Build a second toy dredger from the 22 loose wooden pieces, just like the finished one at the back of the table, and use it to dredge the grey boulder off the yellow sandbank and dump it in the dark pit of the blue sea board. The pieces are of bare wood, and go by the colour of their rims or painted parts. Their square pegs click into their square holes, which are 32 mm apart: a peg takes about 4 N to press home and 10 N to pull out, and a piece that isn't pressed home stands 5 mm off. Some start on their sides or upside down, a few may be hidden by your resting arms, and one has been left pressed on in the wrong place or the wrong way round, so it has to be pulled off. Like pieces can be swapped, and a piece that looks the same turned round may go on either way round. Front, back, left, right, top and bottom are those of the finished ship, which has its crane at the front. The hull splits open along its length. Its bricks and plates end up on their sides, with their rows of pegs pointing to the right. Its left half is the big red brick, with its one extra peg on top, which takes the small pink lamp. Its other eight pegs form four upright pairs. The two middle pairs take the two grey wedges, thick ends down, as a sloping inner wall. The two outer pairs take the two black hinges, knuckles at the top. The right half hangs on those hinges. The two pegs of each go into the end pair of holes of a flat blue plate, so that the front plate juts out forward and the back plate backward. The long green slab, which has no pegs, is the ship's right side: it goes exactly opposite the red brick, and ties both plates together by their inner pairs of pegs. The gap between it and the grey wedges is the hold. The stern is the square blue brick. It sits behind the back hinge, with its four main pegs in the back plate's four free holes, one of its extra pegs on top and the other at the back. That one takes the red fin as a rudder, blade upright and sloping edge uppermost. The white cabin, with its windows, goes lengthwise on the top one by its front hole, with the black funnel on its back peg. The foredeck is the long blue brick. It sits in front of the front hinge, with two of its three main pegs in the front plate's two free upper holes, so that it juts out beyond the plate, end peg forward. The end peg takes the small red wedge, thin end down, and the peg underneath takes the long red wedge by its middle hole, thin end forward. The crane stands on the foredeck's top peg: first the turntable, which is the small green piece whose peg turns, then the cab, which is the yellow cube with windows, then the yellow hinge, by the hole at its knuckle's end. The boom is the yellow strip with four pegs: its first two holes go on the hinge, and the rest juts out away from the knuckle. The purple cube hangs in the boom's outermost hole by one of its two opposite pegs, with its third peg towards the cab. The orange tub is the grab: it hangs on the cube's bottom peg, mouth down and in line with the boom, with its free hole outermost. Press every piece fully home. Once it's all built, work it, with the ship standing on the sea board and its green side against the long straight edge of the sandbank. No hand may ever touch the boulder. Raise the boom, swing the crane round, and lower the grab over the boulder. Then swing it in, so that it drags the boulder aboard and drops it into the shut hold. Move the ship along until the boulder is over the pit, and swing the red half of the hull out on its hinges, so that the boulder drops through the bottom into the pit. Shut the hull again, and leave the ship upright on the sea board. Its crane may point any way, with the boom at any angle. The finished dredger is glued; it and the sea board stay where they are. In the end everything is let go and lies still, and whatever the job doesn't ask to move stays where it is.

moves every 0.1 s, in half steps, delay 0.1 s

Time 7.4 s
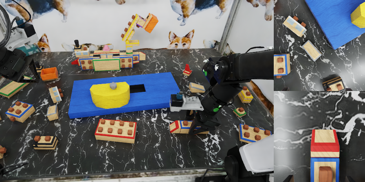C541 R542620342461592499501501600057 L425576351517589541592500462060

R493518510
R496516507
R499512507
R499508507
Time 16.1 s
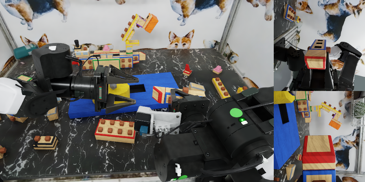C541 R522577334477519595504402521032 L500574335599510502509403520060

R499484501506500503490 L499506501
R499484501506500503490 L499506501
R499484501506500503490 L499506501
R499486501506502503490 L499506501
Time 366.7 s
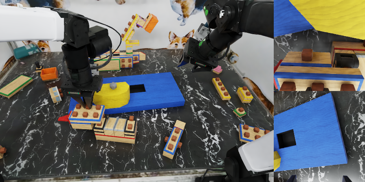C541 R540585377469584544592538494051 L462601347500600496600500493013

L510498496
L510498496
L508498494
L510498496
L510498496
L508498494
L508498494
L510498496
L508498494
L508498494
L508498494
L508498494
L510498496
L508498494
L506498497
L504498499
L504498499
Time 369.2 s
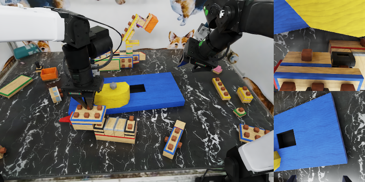C541 R540585377469584544592538494051 L463601346502600495600498493013

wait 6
L501500501
L500506500
L500508500
L500510500
L501510499
L500508500
L500512500
L500514500
L500516500
L500520500
L500520500
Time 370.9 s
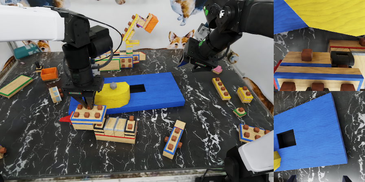C541 R540585377469584544592538494051 L464601346502600495600498493013

L500518500
L501516499
L500514497
L500512497
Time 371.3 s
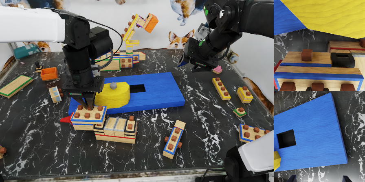C541 R540585377469584544592538494051 L464602346502600495600498493013

L499510499
L499510499
L500510497
L499510499
L499510499
L500510497
L500510497
L499510499
L499510499
L500510497
L500510497
L500510497
L500510497
L500508497
L499508499
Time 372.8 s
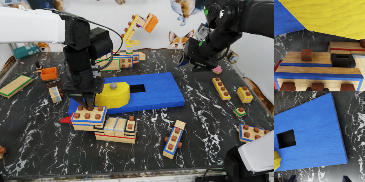C541 R540585377469584544592538494051 L464603346502600495600498492013

L499506499
L499506499
L493518499497500506490
L489526497497500509490
L484534496495500511490
L483538495495500511490
L480544495495500514490
L477548495493500516490
L476550493492500517490
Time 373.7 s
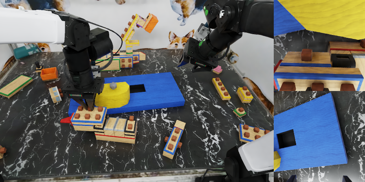C541 R540585377469584544592538494051 L464603346502600496600498492013

L473554493492500520490
L469560492490500521490
L469562492491500524490
L469562492489500523490
L469560492489500523490
L469560492489500523490
L469560492489500523490
L469560492489500523490
L469560492489500523490
L469562492489498523490
L469560492489498523490
L469560492489500523490
L469560492489500523490
L474548492490500519490
L479536493493498516490
L486526495495498511490
L490514496494498509490
L497502497496498504490
L501490499497498500490
L501480499
L501470499
L500474500
L499484499
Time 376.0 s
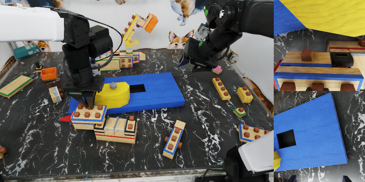C541 R540585377469584544592538494051 L464600346502600496600497492013

L497492497
L497494497
L499496499
L499496499
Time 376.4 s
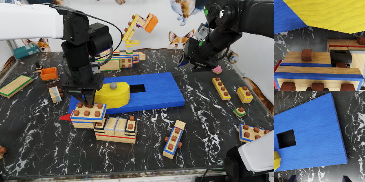C541 R540585377469584544592538494051 L464599346502600495600497492013

hold
hold
hold
hold
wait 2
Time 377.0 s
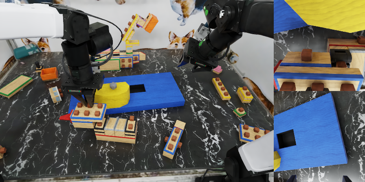C541 R540585377469584544592538494051 L464599346502600495600498492013

hold
L497478500
L499454501
L499458501
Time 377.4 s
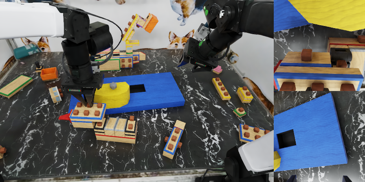C541 R540585377469584544592538494051 L465595347503600496600497493013

L494476497
L490498490
L491502492
L494502497
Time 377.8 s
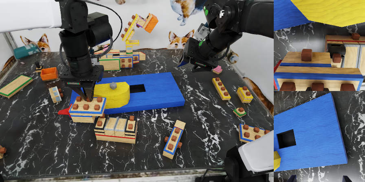C541 R540585377469584544592538494051 L464593346502600495600497493013

L496502499
L496502499
L497502500
L497504500
L497502500
L497502500
L497502500
L497502500
L497502500
L497502500
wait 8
L493512499501500499490
L487520499503498497490
L492524500
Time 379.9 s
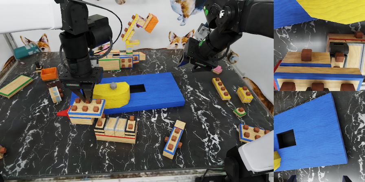C541 R540585377469584544592538494051 L463596345500600492600500493013

L500514508508498494490
L507504515511498491490
L507500515511498491490
L510496513510498493490
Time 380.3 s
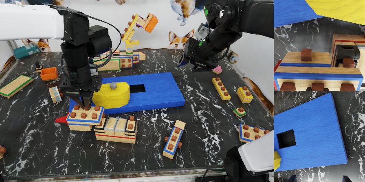C541 R540585377469584544592538494051 L462601344500600492600500493013

L514494511510500493490
L514496508507498493490
L513502507507498493490
L509502506506498494490
